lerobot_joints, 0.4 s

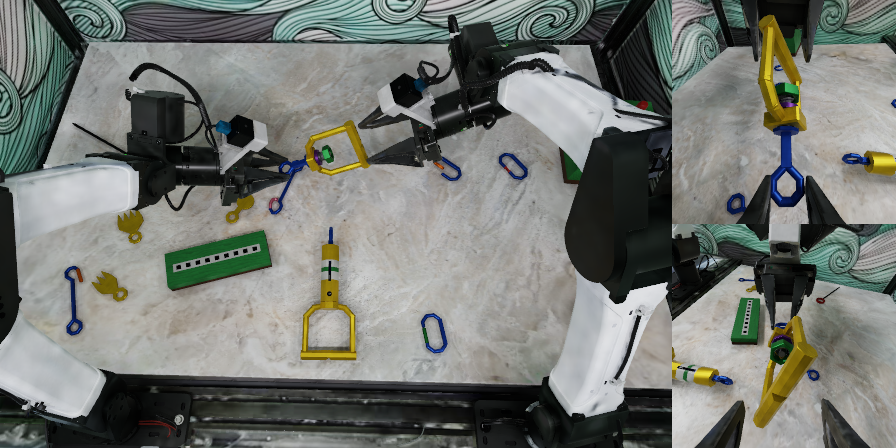R joints 13 121 97 -57 -68 -89, 384 -54 166, -16 91 -38, 97 22 12, 54. L joints -11 102 52 6 60 45, 358 88 127, 19 -92 -34, -98 -17 -8, 24. Camera -2 -18 698, 42 3 -91, 2 -100 -2
{"right_j1.pos": 13.4, "right_j2.pos": 121.0, "right_j3.pos": 96.5, "right_j4.pos": -57.3, "right_j5.pos": -67.7, "right_j6.pos": -89.0, "right_grip.pos": 59, "left_j1.pos": -10.8, "left_j2.pos": 102.1, "left_j3.pos": 52.4, "left_j4.pos": 5.8, "left_j5.pos": 59.6, "left_j6.pos": 44.7, "left_grip.pos": 27}

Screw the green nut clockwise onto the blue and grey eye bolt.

{"right_j1.pos": 15.4, "right_j2.pos": 117.8, "right_j3.pos": 91.1, "right_j4.pos": -46.7, "right_j5.pos": -68.2, "right_j6.pos": -77.4, "right_grip.pos": 59, "left_j1.pos": -10.8, "left_j2.pos": 102.1, "left_j3.pos": 52.4, "left_j4.pos": 5.8, "left_j5.pos": 59.6, "left_j6.pos": 44.7, "left_grip.pos": 0}
